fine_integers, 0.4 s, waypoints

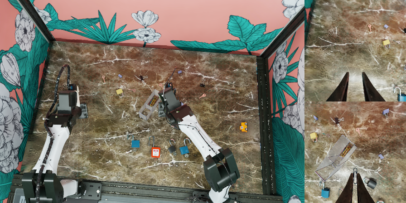R 394 -57 105, 39 19 -90, 16 -98 -14, 7. L 354 324 127, 48 3 -88, 15 -99 5, 29. Camera 61 -17 1226, 30 2 -95, 8 -100 0
39366,-5699,10489,-29005,-1871,-6168,734,35351,32425,12681,30254,2475,7696,2936

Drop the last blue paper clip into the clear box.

42995,-1949,16627,-27567,5901,-7093,320,35355,32421,12699,30262,2461,7688,2970
